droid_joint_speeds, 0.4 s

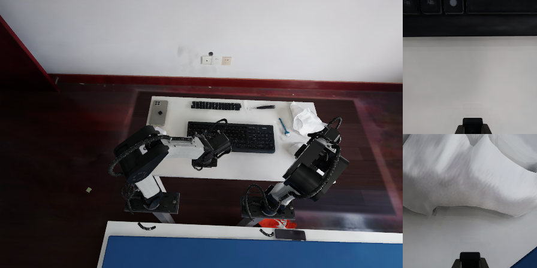R joints -41 83 38 -29 1 1, 201 -407 63, 20 -18 -96, -67 -74 0, 13. L joints -55 90 43 -33 -12 -54, 183 27 55, 26 -2 -97, 0 -100 2, 13. Camera -198 30 952, 50 2 -87, 5 -100 1

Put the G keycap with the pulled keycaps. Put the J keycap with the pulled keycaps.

[0.53, 0.14, 0.20, -0.06, 0.05, 0.26, 0.91, 0.37, 0.21, 0.33, -0.04, 0.06, 0.38, 0.91]
